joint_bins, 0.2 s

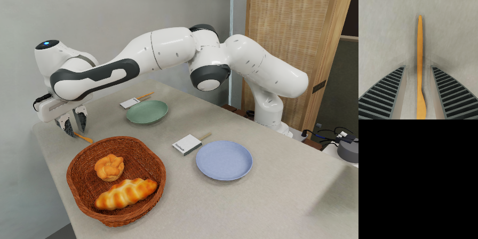R joints -4 53 -48 -59 29 110 78, 678 -442 25, 6 -23 -97, -96 -27 0, 35. Camera 745 412 514, -47 -69 -56, -78 62 -11

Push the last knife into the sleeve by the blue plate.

128 128 129 126 128 130 128 106
